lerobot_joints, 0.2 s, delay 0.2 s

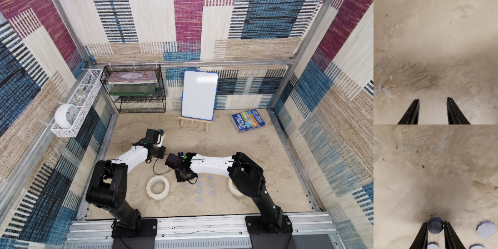R joints 61 125 92 -48 8 46, 234 73 20, 18 6 -98, 26 -97 -1, 18. L joints -14 93 54 -20 1 3, 370 212 68, 46 -14 -88, -29 -96 0, 37. Camera -120 55 908, 63 0 -78, -3 -100 -2
{"right_j1.pos": 61.5, "right_j2.pos": 124.5, "right_j3.pos": 91.6, "right_j4.pos": -48.4, "right_j5.pos": 8.2, "right_j6.pos": 46.1, "right_grip.pos": 19, "left_j1.pos": -13.8, "left_j2.pos": 93.2, "left_j3.pos": 53.7, "left_j4.pos": -20.4, "left_j5.pos": 0.9, "left_j6.pos": 3.1, "left_grip.pos": 40}

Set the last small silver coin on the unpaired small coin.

{"right_j1.pos": 61.4, "right_j2.pos": 125.2, "right_j3.pos": 92.0, "right_j4.pos": -48.6, "right_j5.pos": 8.2, "right_j6.pos": 46.1, "right_grip.pos": 3, "left_j1.pos": -13.8, "left_j2.pos": 93.2, "left_j3.pos": 53.7, "left_j4.pos": -20.4, "left_j5.pos": 0.9, "left_j6.pos": 3.1, "left_grip.pos": 40}
